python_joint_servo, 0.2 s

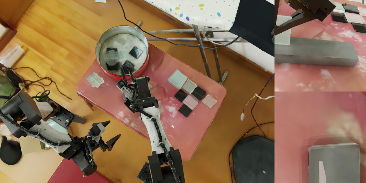R joints 45 105 71 -35 -19 -31, 248 18 68, 1 47 -88, 98 -16 -8, 3. L joints -105 96 37 -5 -76 -78, 86 -1 102, 91 -36 -22, -30 -92 27, 78. Camera 112 -111 1038, 18 12 -98, 54 -84 0
right.servo_j([0.793, 1.833, 1.234, -0.611, -0.326, -0.543])
right.gripper.move(0.003)
left.servo_j([-1.829, 1.668, 0.652, -0.088, -1.325, -1.370])
left.gripper.move(0.078)

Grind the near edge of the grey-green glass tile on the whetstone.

right.servo_j([0.791, 1.832, 1.210, -0.532, -0.298, -0.568])
right.gripper.move(0.000)
left.servo_j([-1.843, 1.695, 0.648, -0.229, -1.389, -1.506])
